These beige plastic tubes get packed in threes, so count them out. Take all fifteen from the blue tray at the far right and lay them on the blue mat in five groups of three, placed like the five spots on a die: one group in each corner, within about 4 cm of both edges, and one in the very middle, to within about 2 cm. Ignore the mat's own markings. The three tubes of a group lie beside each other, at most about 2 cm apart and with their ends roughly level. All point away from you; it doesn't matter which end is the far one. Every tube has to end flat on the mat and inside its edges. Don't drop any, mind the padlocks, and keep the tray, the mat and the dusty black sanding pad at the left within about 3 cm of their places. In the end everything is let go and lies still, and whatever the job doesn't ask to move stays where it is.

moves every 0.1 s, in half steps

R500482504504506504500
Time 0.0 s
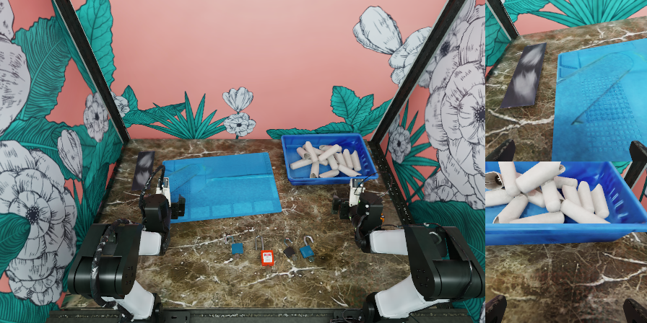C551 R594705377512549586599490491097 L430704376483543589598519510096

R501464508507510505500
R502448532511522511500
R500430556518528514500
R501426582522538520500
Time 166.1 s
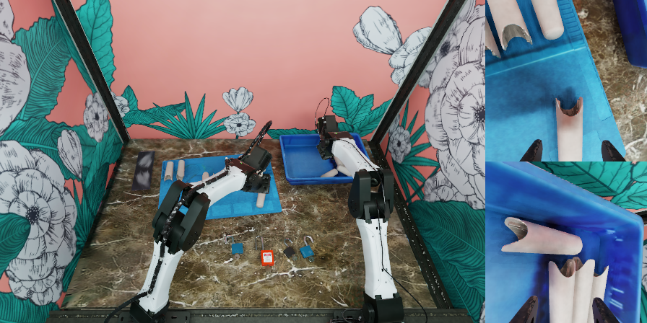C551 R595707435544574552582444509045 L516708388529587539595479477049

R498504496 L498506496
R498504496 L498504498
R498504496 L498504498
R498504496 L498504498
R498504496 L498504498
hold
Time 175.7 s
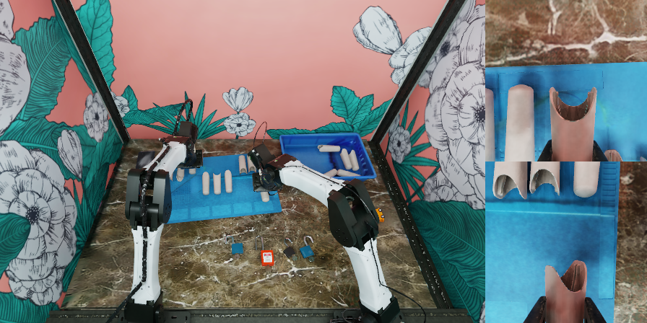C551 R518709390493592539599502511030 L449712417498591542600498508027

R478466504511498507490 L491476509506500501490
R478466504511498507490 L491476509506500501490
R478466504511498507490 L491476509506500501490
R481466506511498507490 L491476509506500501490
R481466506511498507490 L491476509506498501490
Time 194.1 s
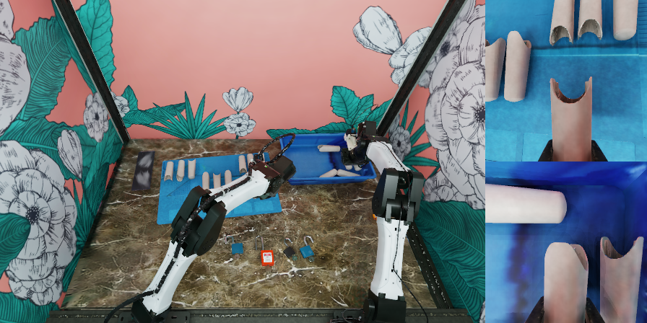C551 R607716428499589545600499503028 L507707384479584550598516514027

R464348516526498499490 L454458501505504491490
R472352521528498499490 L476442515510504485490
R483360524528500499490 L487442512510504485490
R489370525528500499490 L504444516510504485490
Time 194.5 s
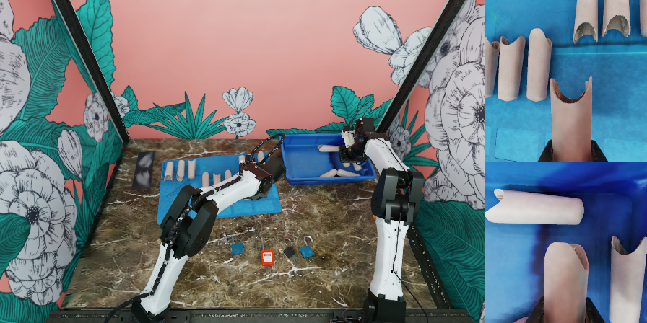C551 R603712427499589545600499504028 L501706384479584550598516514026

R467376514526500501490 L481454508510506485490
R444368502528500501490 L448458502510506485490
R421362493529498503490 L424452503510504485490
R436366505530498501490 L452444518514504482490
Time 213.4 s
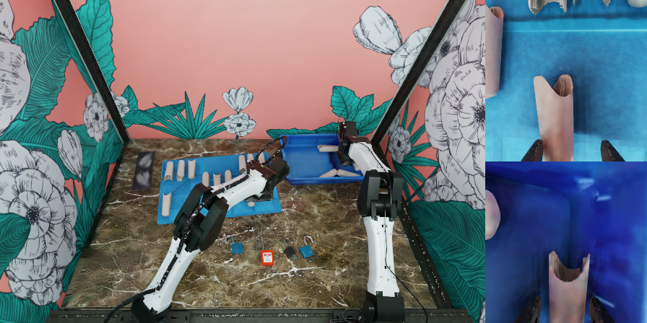C551 R618718432551577539583445500040 L509716384486591538599509514048

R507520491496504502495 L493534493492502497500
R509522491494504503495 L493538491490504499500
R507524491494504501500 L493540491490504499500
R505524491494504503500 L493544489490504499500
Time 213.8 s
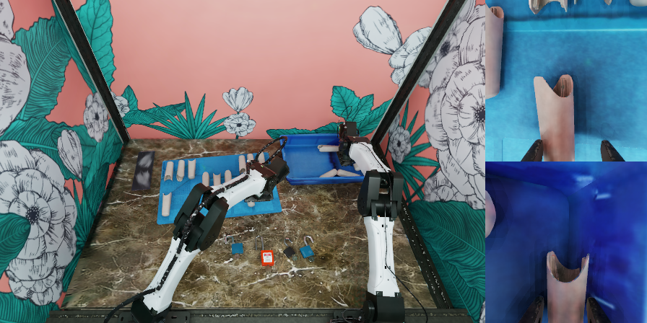C551 R619718432551577538583445500035 L509717384486591538599509513048

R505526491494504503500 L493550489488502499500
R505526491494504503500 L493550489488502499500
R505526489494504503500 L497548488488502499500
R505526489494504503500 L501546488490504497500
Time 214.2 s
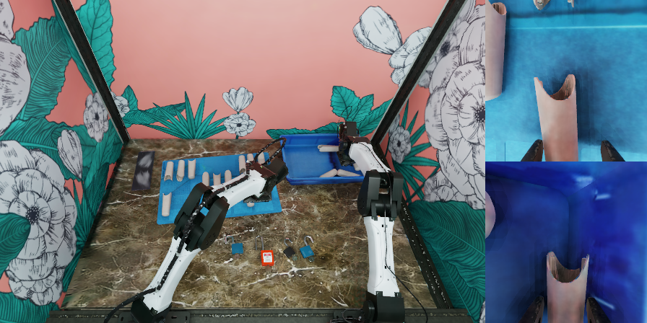C551 R619718432551577538583445500035 L508719383484592537598512514048

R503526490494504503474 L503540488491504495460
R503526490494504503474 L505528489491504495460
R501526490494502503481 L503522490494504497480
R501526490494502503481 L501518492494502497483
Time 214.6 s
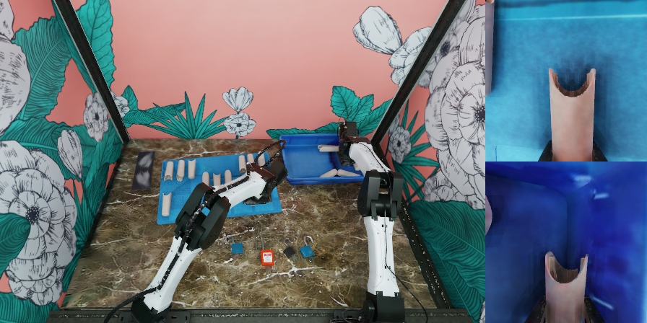C551 R619718432552576538583444499028 L508721383485592536599511513026

R501526490494502503481 L501516492494502497483
R501526490492502503490 L501516492494502497483
R501526490494502503490 L501516492494502497490
R501524490494502503490 L501516492494502497490
R501524490494502503490 L501516492494502497490
R501524490494502503490 L501516492494502497490
R501526490494502503490 L501516492494502497490
R501524490494502503490 L499514494496502498490
R501524490494502503490 L499514494
R501524490494502503490 L499514494
R501524490494502503490 L499514494
R501524490494502503490 L499514494
R501524490494502503490 L499514494
R497488494500502502490 L504482500501502494490
R496454496506502503490 L508450503507502489490
R485408494511502505490 L507408507510502485490
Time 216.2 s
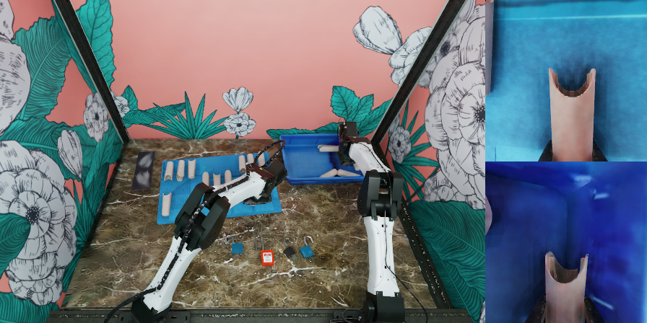C551 R619718432552577538583444499028 L508721383487593535599509513026

R477364493515502506490 L505366511514504484490
R458344487513500511490 L477364511517502488490
R461346496517496508490 L473382513517500492490
R471354509523496505490 L473412511514498496490
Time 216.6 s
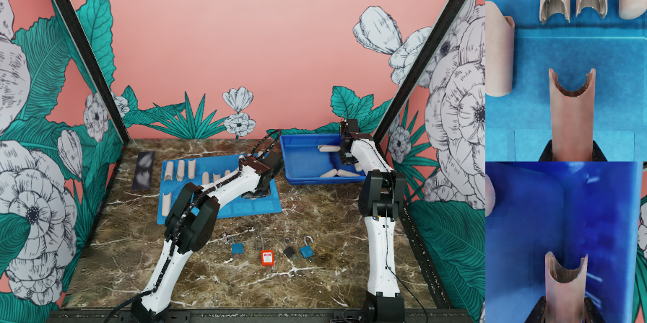C551 R618714428550580534585447499028 L507709384493592539599502512026

R457350509523494507490 L454438505510500501490
R442346503521494510490 L435448497509502505490
R444356504521494510490 L442442501510500503490
R455364507521494508490 L468430516516500498490
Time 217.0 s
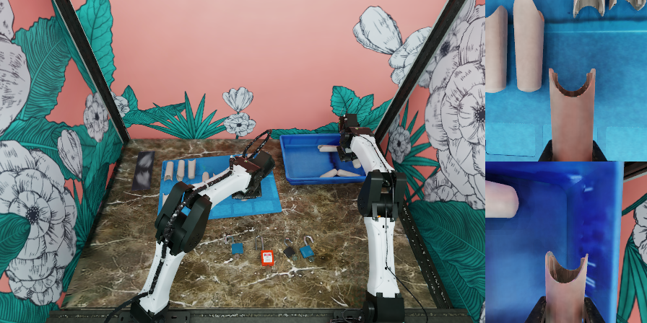C551 R613708427547581534587450499028 L499709382491593536599505512026

R469376508521494506490 L490432519520500496490
R454376499521494508490 L469442510518502498490
R430374490521494512490 L440444505518500500490
R435374493523494509490 L447442508518500500490
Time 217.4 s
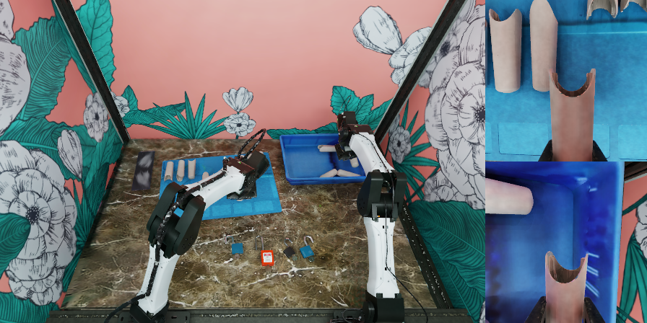C551 R609704425544583534588453499028 L494708381491593537599506511026

R418372489523492511490 L440434517520498498490
R437386493521494510490 L462436520520500498490
R430396484519494512490 L445444510520500500490
R419400479520494514490 L433446512520502500490
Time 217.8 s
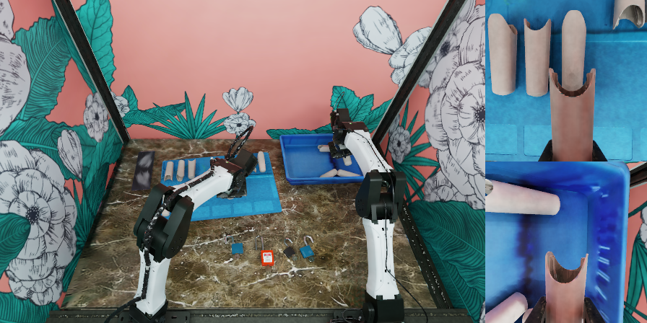C551 R600700423540584536590457500028 L486706381491592539599505511026

R404398473518492516490 L418448507520502502490
R416394483522492516490 L437444515522500499490
R416394483522492516490 L442444517524502499490
R415402478522494518490 L439448515524502499490
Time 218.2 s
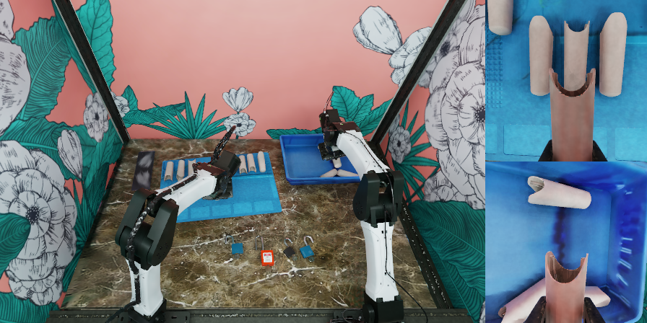C551 R588698419535586538592462502028 L474705379490590541599505512026

R406406472520494520490 L423452511522502501490
R421408481520494516490 L437450515522500501490
R416406483522494518490 L440450517522502501490
R415408478522496520490 L440454517523504503490
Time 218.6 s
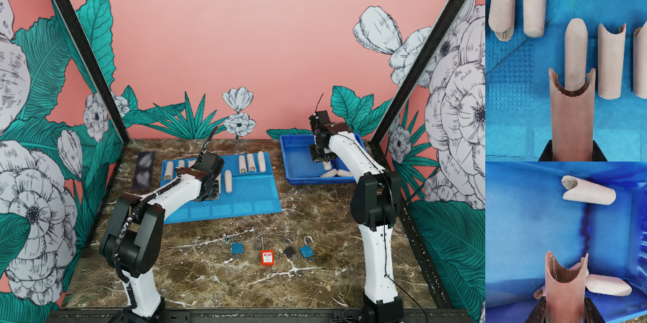C551 R577697415529588538594467503028 L463705378490589544599506512026

R408410470521494522490 L425458511523504503490
R419408479522494520490 L437456515523502503490
R415406482522494520490 L443454515523502503490
R415410482523494522490 L444456517523504503490
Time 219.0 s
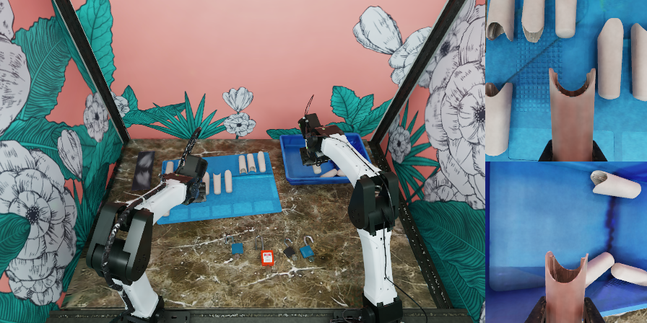C551 R566696410524589539596473504028 L453705377489588546599506511026

R405412475523494524490 L431462512521504506490
R419414479522494520490 L443462515521502506490
R415412482523494522490 L459470515517502504490
R413414482523494524490 L474480515513504505490
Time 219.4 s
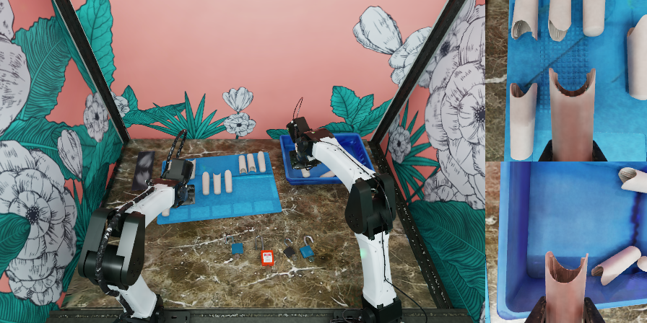C551 R555696406518590540597478505028 L444707376489587547599507511026

R407416476521494526490 L469490512509502505490
R419416479521494522490 L471486511509500505490
R415418480521494524490 L481490512509500505490
R415420478521494526490 L491494511506500503490
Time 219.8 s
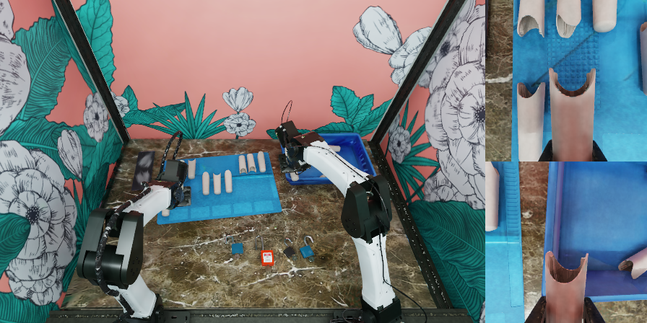C551 R544696402512590541598484507028 L441708376489588547599508510026

R406422472521494528490 L493502509504500504490
R419418479521494524490 L491500511
R415420480521494526490 L491492511506498503490
R413424480521494528490 L489484513509498505490
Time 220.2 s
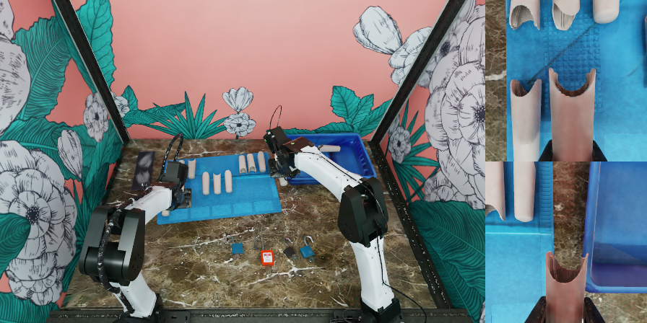C551 R533698397506591542599490508028 L441711375489589545599508509026

R405430475522494530490 L490480515509498505490
R417426479521494526490 L491480513509498505490
R419436481521492528490 L491480513509498505490
R424446483519494528490 L491480513508498503490
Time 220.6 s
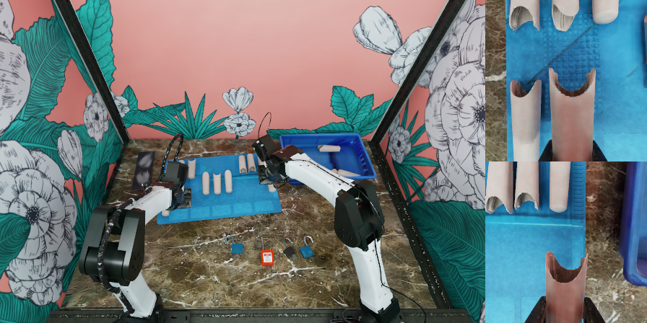C551 R523701392500591542599495510028 L441711375489589545599508509026

R425458480517494528490 L489480513508498503490
R432444490519494526490 L491480513508496503490
R445448496517494524490 L491480513509496505490
R460452505514494520490 L491480513509496505490
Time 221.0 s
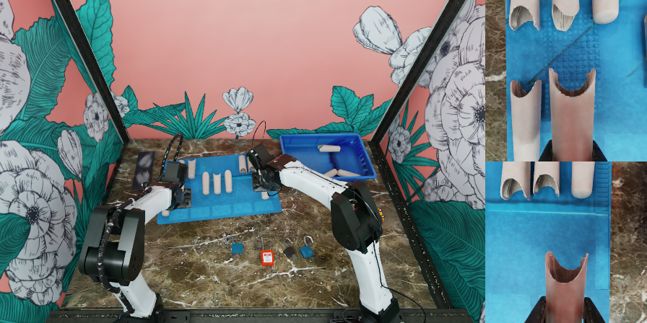C551 R518706388496591542599500510028 L441711375489589545599507509026

R470458505512494517490 L491480513509496505490
R472460505512494515490 L491480513509496505490
R475462507512494513490 L491480513509496505490
R477464507509494511490 L491480513509496505490
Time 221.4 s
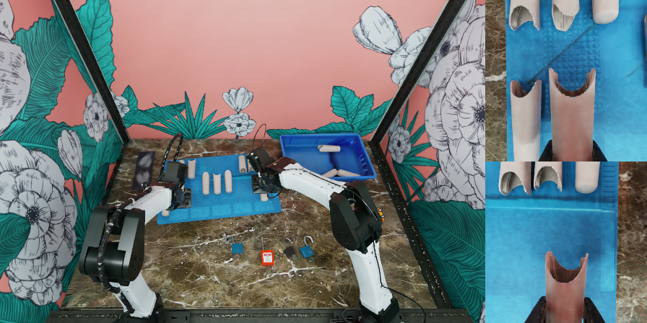C551 R517708388494591541599502510028 L441711375489589545599508509026

R477464507509494511490 L491480513509496505490
R477468507507496509490 L493482513508498503490
R478474504507496507490 L495482511506498503490
R480480504507496507490 L497484508506500501490
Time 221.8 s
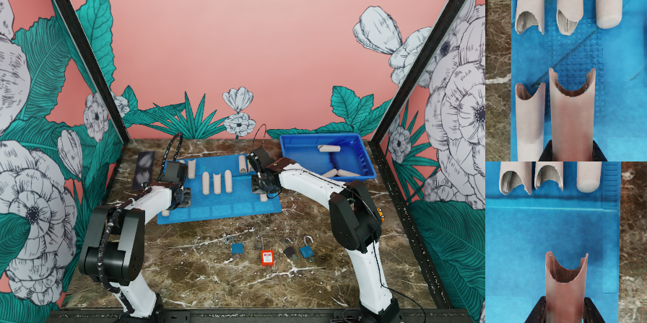C551 R517709388494591541599502510028 L440710376487588546599509510026

R480476504507494507490 L497486508
R480472504507494507490 L499486508
R479468506507494507490 L499486506
R479468506509494507490 L499486506
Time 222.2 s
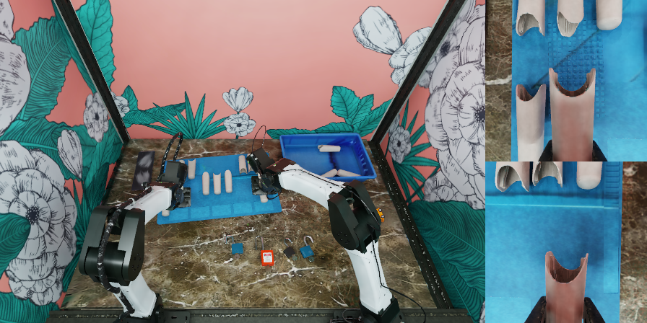C551 R517710388494591540599502510028 L440710376487588546599509510026

R479466506509494507490 L498486504
R479464506509494507490 L498486504
R479464506509494507490 L498486504
R479464506509494507490 L498486504
R479464506509494507490 L498486504
R479464506509494507490 L498488504
R481464506509496507490 L498488504
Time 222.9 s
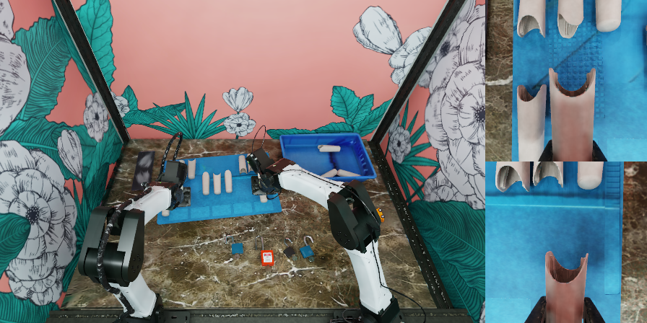C551 R517710388493591541599503510028 L440710376487587547599509510026

R483466506507496507490 L498492504
R485468506507496507490 L498494502
R489468507507496505490 L498494502
R489468507507498505490 L498494502
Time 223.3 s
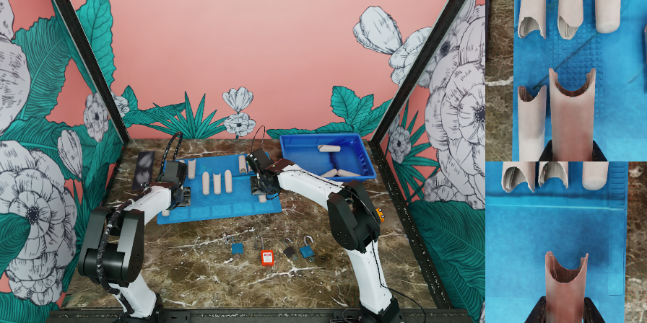C551 R516710388492591541599503511028 L440709376488587547599509510026

R491468507507498505490 L498494502
R491468507507498505490 L498494502
R491468505507498505490 L498496502
R491468507507498505490 L498496502
R491468507507498505490
R491468505507498505490
R491468505507498505490
R491468507507498505490
R491468505507498505490
R491468505506498503490
R491468505506498503490
R491468505506498503490 L500512498496498500490
R491468505506498503490 L497526492490498501490
R489494505504494502490 L496544486484498502490
R487522506500492498490 L496560480478496501490
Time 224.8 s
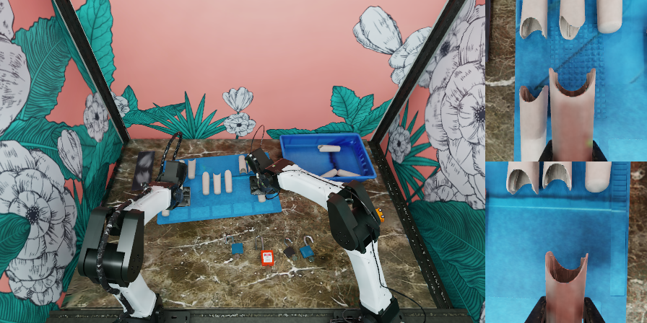C551 R515710388492591542599504512028 L440710376487588546599510510026

R492534503498492496490 L496566478476496501490
R494544501495494494490 L497558478480498500490
R498548498493496493490 L500546482484498500490
R500548496493496493490 L500542484484498500490
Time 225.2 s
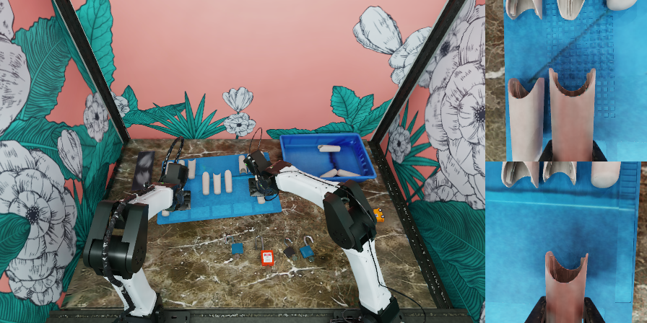C551 R515714388493591540599502514028 L439716375486590541599511509026

R500542496493498495490 L500546482484498500490
R502538496493498495490 L500546482484498500490
R500530498496498496490 L500536484486498500490
R500524498 L500528486488498499490
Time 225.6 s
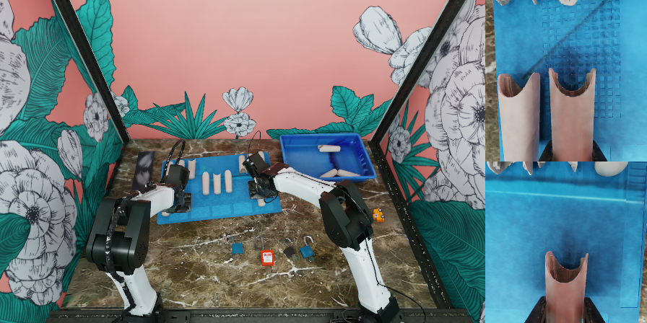C551 R515717387494592538599501514028 L439719374486591538599512509026

R500518500498498498517 L501524488490498499514
R498516500498498498517 L501524488490498499508
R500516500498498498514 L501524488490498499506
R500516500 L501524488490498499500
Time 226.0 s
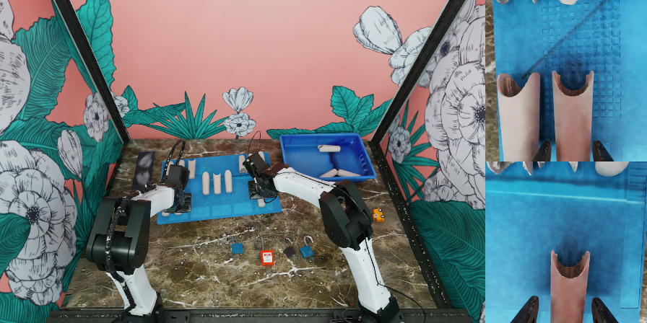C551 R515717387494592538599501514044 L439719374486591538599512509034

R500516500 L501524488490498499500
R500516500 L501524488490498499500
R500516500 L501520488490498501500
R498484504504498502500 L502490496500498500500
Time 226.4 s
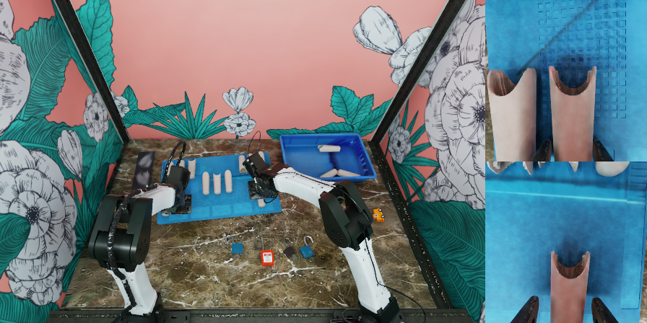C551 R515717387494592538599501514044 L439721373485592535599512509034

R495452511509500507500 L503464506510498499500
R498416514509506511500 L503434512518498498500
R498382520512514515500 L502406520526498497500
R507364523508530517500 L521394524522500496500
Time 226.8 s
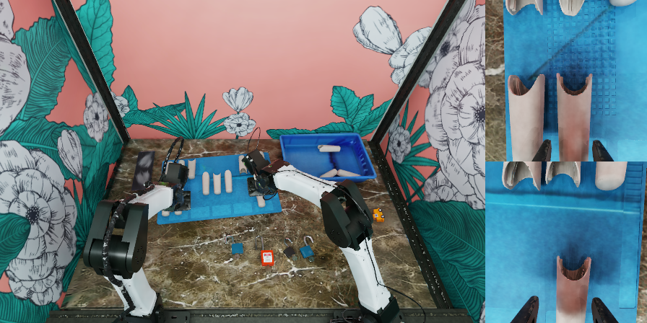C551 R513712390492591541599503512044 L439713375486590542599510511034

R518362518504542518500 L539400524513500494500
R542386513498548516500 L565428519505500493500
R565414509493552513500 L585456506499500492500
R569444502491544507500 L570480494495498494500
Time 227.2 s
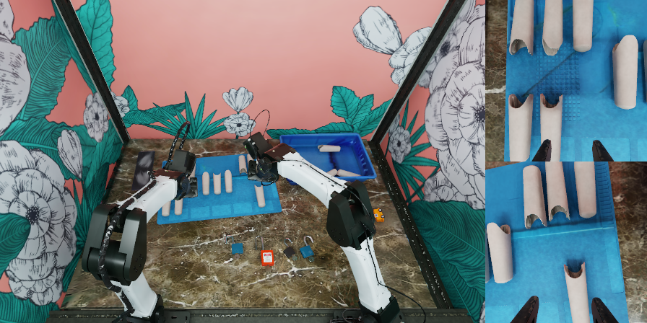C551 R514697394492590543599512494044 L449701380490587548599506510034

R575454505493546507500 L568494496495496494508
R575456507495546509500 L570500500495494494508
R565462507497540508500 L561502501496496496505
R570460512499542510500 L573498504498498496506
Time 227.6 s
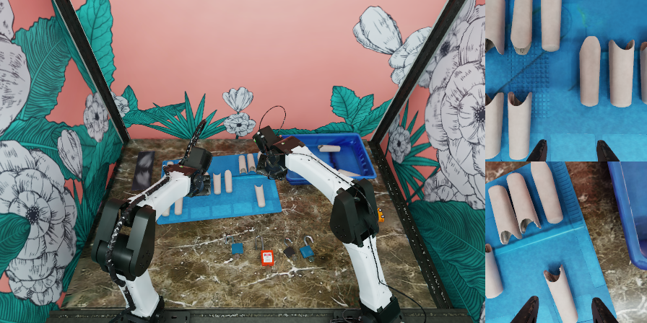C551 R523696396497592540596514474044 L459701381492588546599503510043

R574458516501544510500 L573496504500496496506
R562456513501538510500 L563498505
R566456515503540510500 L571498504500496496500
R570458514503544512500 L573500504499496494500
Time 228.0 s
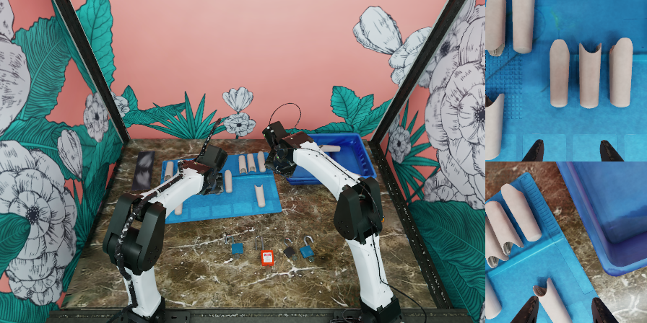C551 R531695399500592539589518457044 L470700383494588546599501511047

R561464509503538510500 L561500503
R568464510503540510500 L569500502500498496500
R572466510503544512500 L573500504500496496500
R561464507503538510500 L565500505
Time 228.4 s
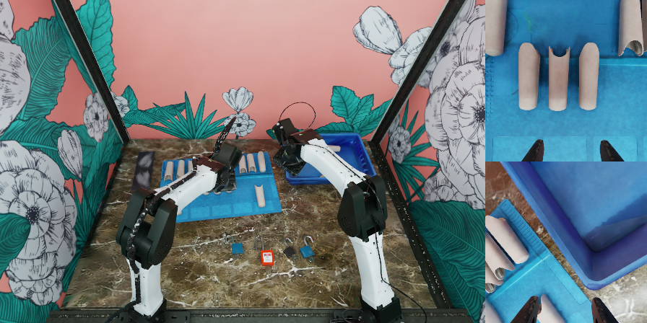C551 R540695402503593538579521442044 L482699385497588547599497511047

R567466508503540510500 L571502502500498496500
R571468508503544510500 L572504500500498496500
R561466505503538510500 L563504501
R565468509503540510500 L570504500500498496500
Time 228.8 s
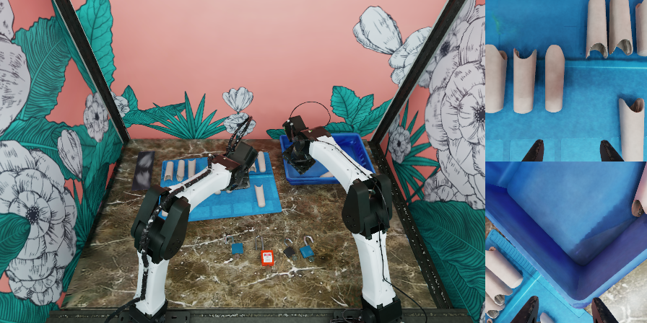C551 R548695404506593536566524428044 L493700387500588548599494511047

R570470510503544512500 L575506502
R557472508503538510500 L563504503500498498500
R565480509503540510500 L568508498498498496500
R569486508501544510500 L570512494
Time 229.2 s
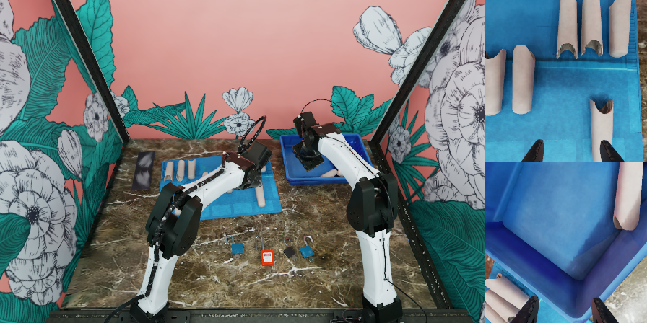C551 R557694407508593537550528418044 L504700389502588548599491511047

R555488504501536508500 L558508497
R563492509501540510500 L558520493494498501500
R569502508497544510500 L551530488492498501500
R580508511497552512500 L541540489490498503500
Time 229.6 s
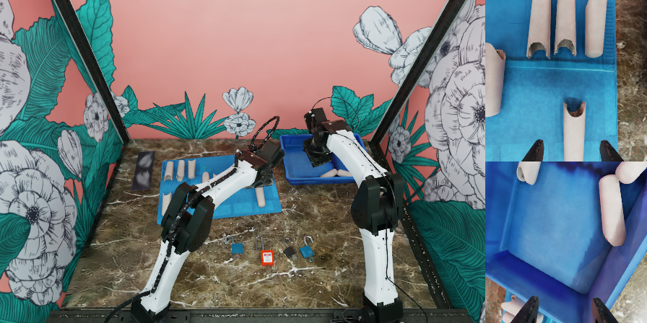C551 R566692411510592538532533411044 L513702391504588548599489512047

R588516512495556513500 L532550482489500507500
R587528508491556513500 L520548478489500507500
R583532505491556513500 L512540479491500507500
R577534501491554513500 L506524483494500505500
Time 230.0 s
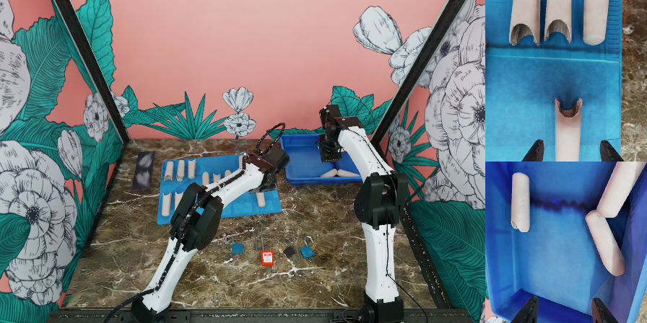C551 R579694415514593535505535406044 L516708389501590543599492513047

R570534496489550513500 L507512487
R551528492491538509500 L507508489
R539532488489530507500 L507508489
R530536482487522506500 L507508487
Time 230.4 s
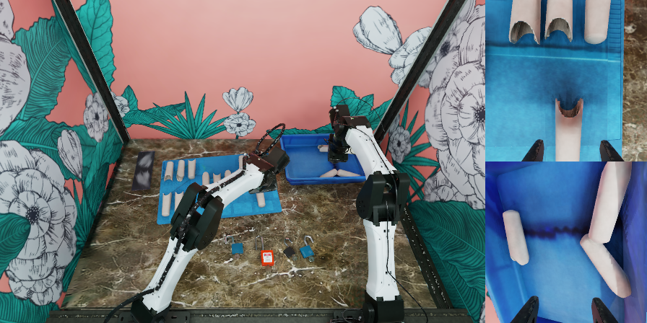C551 R587697417516594531486534407044 L516709389501590543599492514047

R526538485486520504500 L507508489
R524538483486516504500 L507508489
R522530483488514501500 L507508487
R522524481488510501500 L507506487
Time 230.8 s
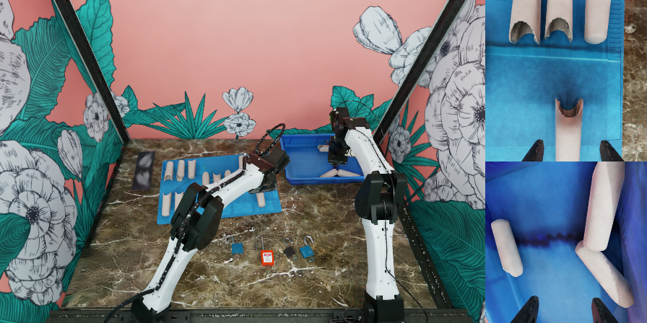C551 R588700417516595528481531407044 L516709389501590543599492514047

R520522484490508501500 L507508487
R518526482488506501500 L507508489
R518530482488504499500 L507508487
R518534482488504499500 L507508487
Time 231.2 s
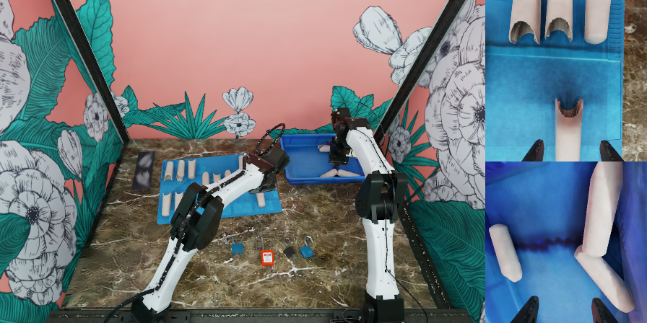C551 R590701417516595527480530407044 L516709389501590543599492514047

R516530482488504499500 L507506489
R514526482488504499500 L507508489
R512526481488504499500 L507508487
R512524483490502499500 L507508487
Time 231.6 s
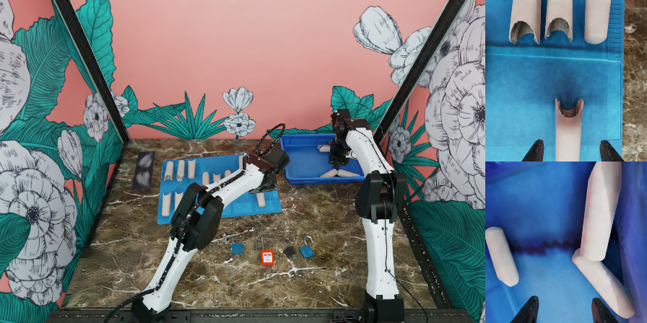C551 R590703416516595526479529407044 L516709389501590543599492514047

R512516483490502499500 L507506489
R512516483492502499500 L507508487
R512516483492502499500 L507508487
R512516483490502499500 L507508489
R510512483492502499500 L507508487
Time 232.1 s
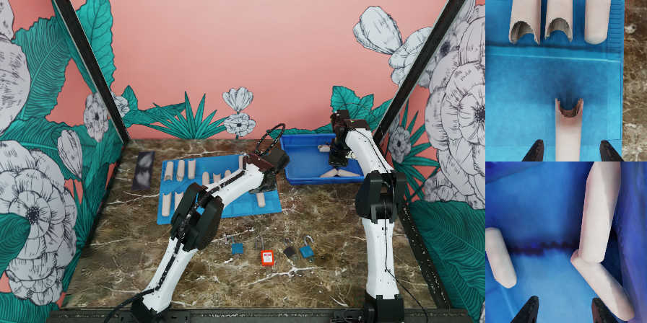C551 R590704416516595525479528406044 L516709389501590543599492514047

R510510485492504499500 L507508487
R512510484492504499500 L507508489
R512510484492502499500 L507508487
R510510485492502499500 L507508487
R512512483492504499500 L507508489
R512512483492502499500 L507508489
R510512483492502499500 L507508487
R510512483492502499500 L507508487
R512512483492502499500 L507508489
R512512483492504499500 L507506489
R510512483492502499500 L507508487
R512512483492502499500 L507508487
R512512483492504499500 L507508489
R510512483492502499500 L507508489
R512512483492502499500 L507508489
R512512483492504499500 L507508489
R516516478490504499500 L507508487
R521518473486506500500 L507506489
R529530469482508500500 L504518485497502506500
R536540464480508500500 L502528482493504509500
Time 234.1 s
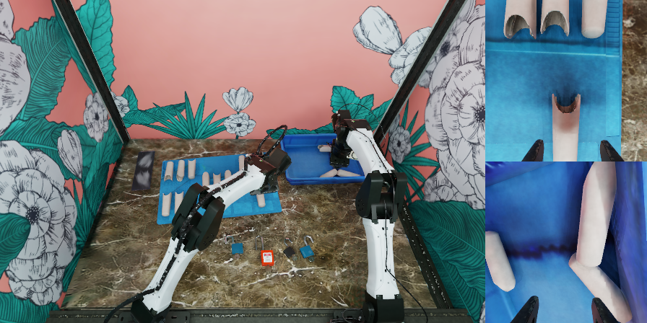C551 R592704415517596524478527406044 L517710388501591542599493513047

R544552461476510501500 L501548476489506513500
R545562457474512499500 L501562470486506516500
R539566457474510499500 L501554474487506514500
R532560460476508499500 L498542480491504511500
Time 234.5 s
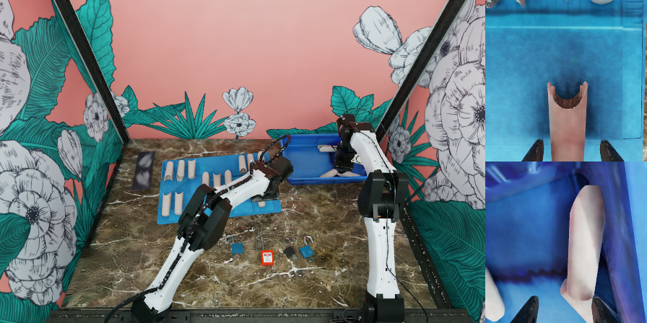C551 R597710413517597517474522406044 L517719384496593536599500511047

R524550463478506501500 L498526486495504507500
R522546465480506500500 L499518490497502506500
R518544466480506500500 L497522490497502506500
R516542468480506500500 L497526490495502507500
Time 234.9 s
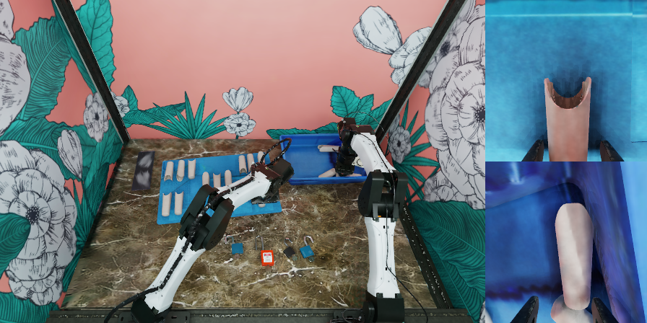C551 R599714412517597514473518405044 L517721383495594535599502511047

R512534468482504500500 L497520490497502506500
R511524473486504500500 L497514492496502504500
R511514475488504499465 L497516492496502504462
R511512475488504499465 L497514492496502504462
